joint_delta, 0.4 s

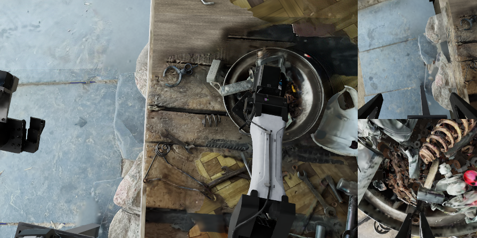R joints 1 120 96 -57 1 31, 440 -225 75, 16 -1 -99, -50 -86 -8, 13. L joints 13 77 97 -83 6 12, 279 277 307, 46 1 -89, -1 -100 -2, 95. Camera 186 -79 1068, 20 4 -98, 19 -98 0

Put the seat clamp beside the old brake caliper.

R500518489526497495511 L500500500500500500501
